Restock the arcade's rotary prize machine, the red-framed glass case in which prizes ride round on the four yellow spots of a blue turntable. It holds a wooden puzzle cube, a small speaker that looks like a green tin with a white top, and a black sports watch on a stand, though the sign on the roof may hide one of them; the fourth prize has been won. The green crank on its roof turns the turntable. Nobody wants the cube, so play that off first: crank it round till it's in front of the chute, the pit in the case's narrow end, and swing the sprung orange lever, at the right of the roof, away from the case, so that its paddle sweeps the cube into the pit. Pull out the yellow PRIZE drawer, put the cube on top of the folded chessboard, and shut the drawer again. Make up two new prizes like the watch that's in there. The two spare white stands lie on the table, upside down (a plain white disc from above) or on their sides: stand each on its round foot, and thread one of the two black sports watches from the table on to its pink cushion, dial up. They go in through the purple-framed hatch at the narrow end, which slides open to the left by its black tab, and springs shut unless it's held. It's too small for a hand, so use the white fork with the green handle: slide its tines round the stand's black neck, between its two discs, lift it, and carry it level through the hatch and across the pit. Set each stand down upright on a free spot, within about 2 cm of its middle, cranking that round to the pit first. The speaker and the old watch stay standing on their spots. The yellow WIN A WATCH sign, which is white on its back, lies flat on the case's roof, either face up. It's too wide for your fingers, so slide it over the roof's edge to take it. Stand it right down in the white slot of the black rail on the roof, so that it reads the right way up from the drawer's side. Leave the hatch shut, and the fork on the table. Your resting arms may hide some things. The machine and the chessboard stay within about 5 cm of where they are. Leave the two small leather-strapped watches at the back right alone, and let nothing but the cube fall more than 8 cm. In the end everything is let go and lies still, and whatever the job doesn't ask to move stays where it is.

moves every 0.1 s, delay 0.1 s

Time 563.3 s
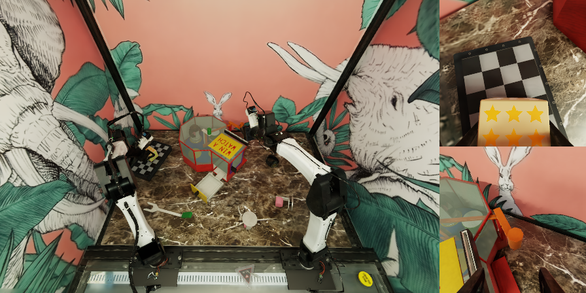C550 R532655418465550579592501540054 L404701405535575556584502445058

L499503498499500502526
L498502498499500502518
L498498500
L498497501
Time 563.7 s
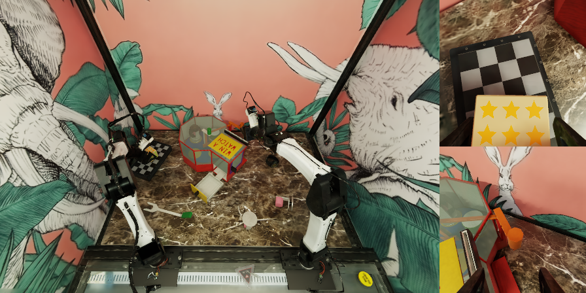C550 R532655418465550579592501540054 L404702405534576555584501446079

L499497501
L500496501
L500496501
L500496501
L500496501
L500496501
L500496501
L500497501
L500496501
